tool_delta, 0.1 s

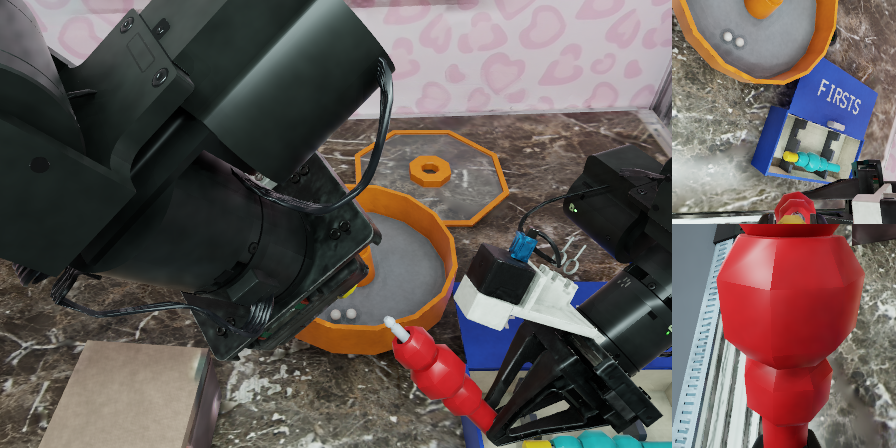R 123 397 203, -73 59 -35, -11 40 91, 15. L -1 279 237, 40 79 47, 75 -58 33, 16. Camera 543, 0 70 71, 100 0 0

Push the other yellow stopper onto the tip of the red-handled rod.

R500500500500500500485 L492506509498501501485
